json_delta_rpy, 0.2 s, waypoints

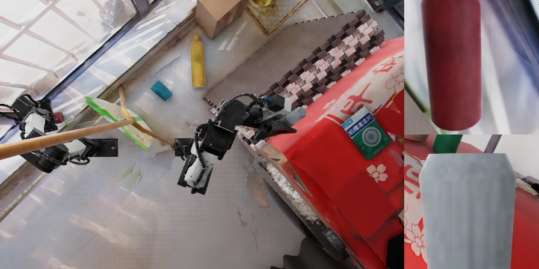R 123 -460 19, -20 -98 0, -89 18 42, 31. L 142 434 -609, 2 23 -97, 98 20 6, 93. Camera 158 -199 852, -7 -3 -100, 0 -100 3

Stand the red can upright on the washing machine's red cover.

{"right": {"position": {"x": -3.1, "y": -13.8, "z": 47.5}, "rotation": {"roll": -7.4, "pitch": -6.4, "yaw": 3.3}, "grip": 0.00}, "left": {"position": {"x": -28.6, "y": -15.6, "z": -36.3}, "rotation": {"roll": 0.5, "pitch": 8.1, "yaw": 1.5}, "grip": 1.00}}
